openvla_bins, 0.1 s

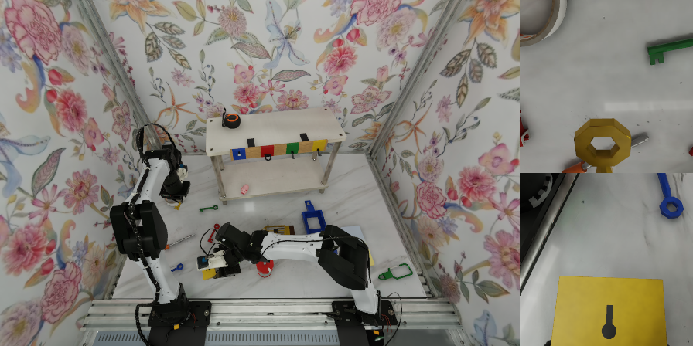R -157 333 777, -66 58 48, -30 -79 54, 54. L -314 107 873, -3 63 78, 100 7 -2, 7. Camera 878, -1 -64 -77

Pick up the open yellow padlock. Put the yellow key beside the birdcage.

134 121 124 134 116 132 37 127 139 128 125 117 114 0
